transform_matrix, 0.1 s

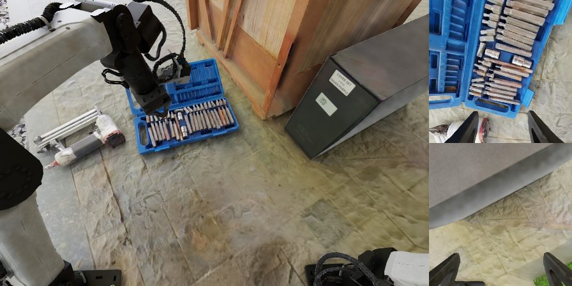R 275 -482 301, 46 1 -89, 0 -100 0, 94. L 406 140 140, 13 -13 -98, -85 -52 -4, 56. Camera 45 4 561, 50 -2 -86, -2 -100 1
right matrix: 0.887 0.004 0.461 0.275 0.001 -1.000 0.006 -0.482 0.461 -0.005 -0.887 0.301; gripper: 0.094
left matrix: 0.508 -0.852 0.128 0.406 -0.843 -0.522 -0.128 0.140 0.176 -0.043 -0.984 0.140; gripper: 0.056

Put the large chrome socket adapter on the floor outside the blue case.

left matrix: 0.386 -0.922 0.044 0.407 -0.918 -0.388 -0.080 0.115 0.091 -0.010 -0.996 0.111; gripper: 0.055
